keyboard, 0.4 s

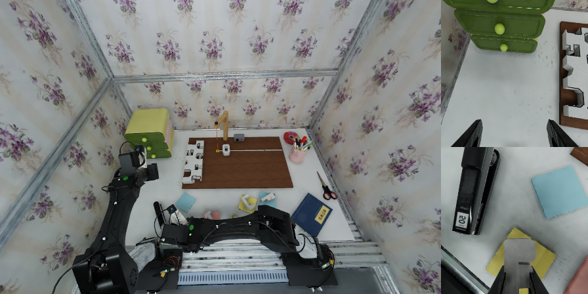R -174 805 231, -35 83 44, 77 -1 63, 19. L -335 680 441, -12 71 70, 99 0 16, 67. Camera 866, -1 77 64, 100 2 0

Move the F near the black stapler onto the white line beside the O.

R> f2 x3
